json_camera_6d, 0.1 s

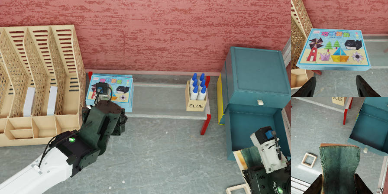R 264 179 667, -19 4 98, 95 -23 20, 47. L -112 39 818, 4 -39 92, 100 4 -2, 69. Camera 925, 2 -58 -82
{"right": {"position": [0.264, 0.179, 0.667], "rotation": [-0.238, -0.971, -0.004, 0.952, -0.234, 0.198], "gripper": 0.047}, "left": {"position": [-0.112, 0.039, 0.818], "rotation": [0.029, -0.919, -0.393, 0.999, 0.042, -0.024], "gripper": 0.069}}

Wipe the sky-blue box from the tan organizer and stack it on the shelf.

{"right": {"position": [0.264, 0.180, 0.667], "rotation": [-0.238, -0.971, -0.004, 0.952, -0.234, 0.198], "gripper": 0.042}, "left": {"position": [-0.115, 0.050, 0.828], "rotation": [0.054, -0.928, -0.369, 0.998, 0.055, 0.008], "gripper": 0.070}}
